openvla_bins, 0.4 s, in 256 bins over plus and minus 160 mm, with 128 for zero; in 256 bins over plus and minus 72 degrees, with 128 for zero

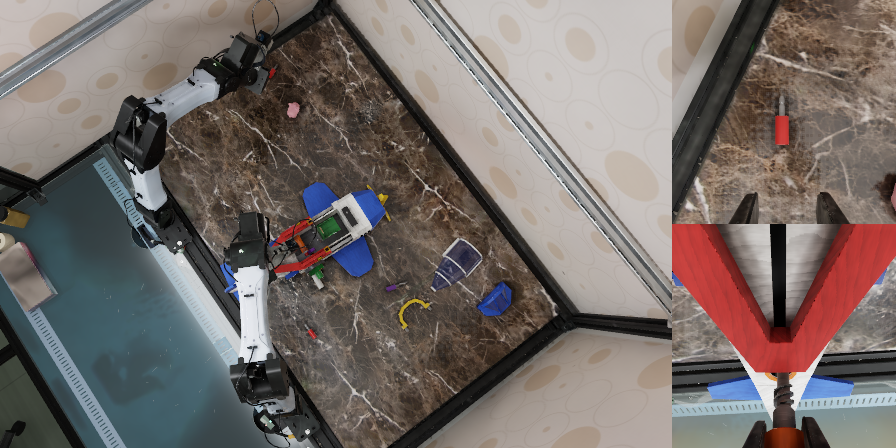R -204 122 1195, -19 28 94, 52 84 -14, 20. L -210 -419 1334, 24 -31 92, 86 51 -5, 32. Camera 1346, 0 -15 -99

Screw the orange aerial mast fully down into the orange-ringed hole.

128 128 130 128 128 128 0 128 128 128 128 128 128 87
